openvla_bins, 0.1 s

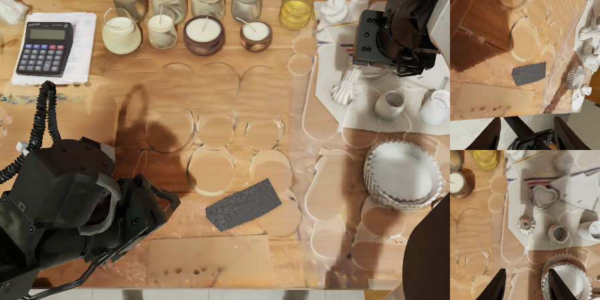R 235 -147 565, 9 -1 100, 98 17 -9, 45. L -92 84 499, 49 -1 87, 71 -58 -41, 56. Camera 626, 0 -47 -88

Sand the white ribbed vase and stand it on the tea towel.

128 128 128 128 128 128 125 128 128 128 128 128 128 153
